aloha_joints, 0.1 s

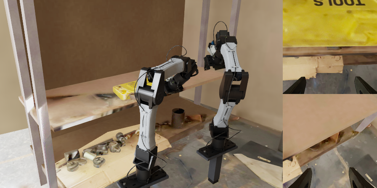R joints -35 63 93 -76 -9 -9, 217 -343 557, 65 -27 -71, -39 -92 1, 59. L joints -67 93 96 -76 -42 -65, 233 -45 465, 71 7 -71, 9 -100 -1, 75. Camera -717 660 932, 80 -48 -37, -51 -86 0
[-1.173, 1.629, 1.676, -1.325, -0.738, -1.142, 0.81, -0.615, 1.100, 1.620, -1.326, -0.154, -0.163, 0.64]

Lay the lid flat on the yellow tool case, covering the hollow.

[-1.150, 1.646, 1.712, -1.322, -0.736, -1.096, 0.82, -0.615, 1.100, 1.620, -1.326, -0.154, -0.163, 0.65]
